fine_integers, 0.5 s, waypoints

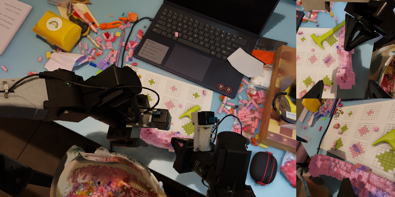R 258 -101 57, 32 74 -59, 52 -66 -54, 2. L 242 -26 108, 17 -58 -79, -97 -26 -2, 74. Camera 87 -107 736, 34 16 -93, 43 -90 0
25781,-10143,5720,-22408,-4794,-6772,206,24237,-2639,10840,21093,-16263,7279,7382

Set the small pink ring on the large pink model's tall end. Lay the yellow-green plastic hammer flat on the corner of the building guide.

26126,-9714,13166,-20372,-5021,-9006,5066,24149,-2586,17803,20069,-15717,9082,7416
